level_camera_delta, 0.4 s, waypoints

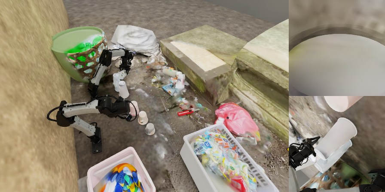R -170 766 553, 9 65 75, -61 64 -47, 93. L -225 1006 1179, -9 98 -16, 86 0 -51, 69. Camera 1034, 0 77 64, 100 0 0

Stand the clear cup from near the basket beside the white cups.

R500500500500500500501 L500500500500500500492
